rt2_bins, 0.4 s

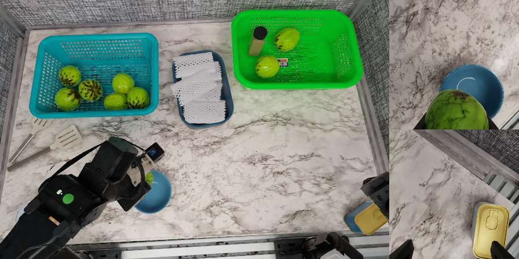R 134 -441 139, 28 -29 -91, -82 -57 -7, 80. L 206 133 128, 20 -27 -94, -78 -62 1, 50. Camera 143 5 750, 28 -2 -96, -5 -100 0

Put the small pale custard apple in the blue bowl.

0 106 123 124 127 133 117 35 114 127 123 127 129 131 139
